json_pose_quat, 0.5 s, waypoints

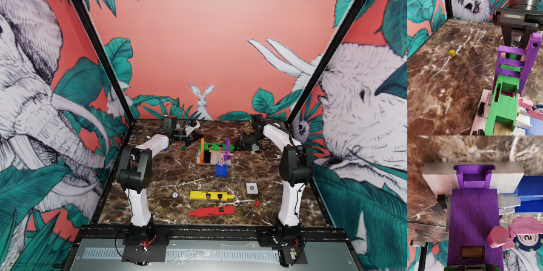R 419 -130 115, 3 63 -77, -100 5 0, 16. L 443 64 183, 23 -92 -30, -97 -24 0, 0. Camera -129 56 874, 64 -1 -77, 1 -100 1
{"right": {"position": [0.419, -0.130, 0.115], "rotation": [0.244, -0.648, 0.683, 0.233], "gripper": 0.016}, "left": {"position": [0.443, 0.064, 0.183], "rotation": [0.362, 0.635, -0.497, 0.467], "gripper": 0.000}}

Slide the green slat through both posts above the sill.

{"right": {"position": [0.420, -0.112, 0.115], "rotation": [0.250, -0.649, 0.678, 0.237], "gripper": 0.014}, "left": {"position": [0.438, 0.069, 0.153], "rotation": [0.363, 0.673, -0.479, 0.431]}}
